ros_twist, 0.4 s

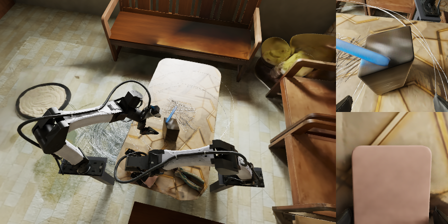R -7 95 331, 8 29 -95, 84 -53 -10, 91. L 202 42 407, -9 -82 -57, -99 2 12, 91. Camera -180 -16 1241, 48 1 -88, 6 -100 2

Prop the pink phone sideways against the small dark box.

right_twist: {linear: {x: -0.001, y: 0.001, z: 0.000}, angular: {x: 0.00, y: 0.01, z: 0.00}}
right_gripper: {position: 0.038}
left_twist: {linear: {x: 0.000, y: 0.000, z: 0.000}, angular: {x: 0.00, y: 0.00, z: 0.00}}
left_gripper: {position: 0.092}
